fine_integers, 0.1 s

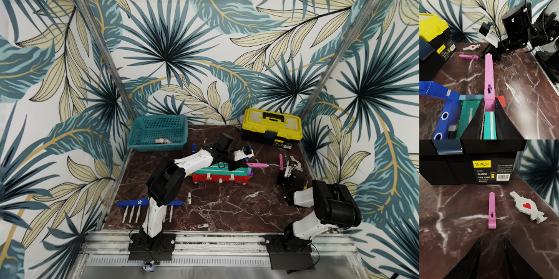R 343 -372 38, 83 -18 -53, -22 -98 0, 38. L 325 -130 157, -2 -86 -50, -100 3 -1, 16. Camera -114 68 893, 63 -1 -78, 0 -100 2
34255,-37241,3818,26449,-2894,14672,3781,32507,-13047,15742,15534,-16133,9033,1557

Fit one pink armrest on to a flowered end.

34228,-37235,3797,26455,-2898,14664,3830,32761,-12855,15035,15594,-16117,9044,0
